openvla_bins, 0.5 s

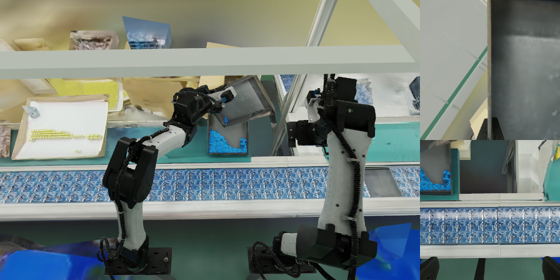R 277 -6 709, 1 15 99, 100 -1 -1, 94. L 50 -187 866, 67 -63 39, 51 77 38, 2. Camera 866, -1 -57 -82

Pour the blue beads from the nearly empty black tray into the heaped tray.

128 128 128 128 128 128 255 145 154 117 188 121 151 0
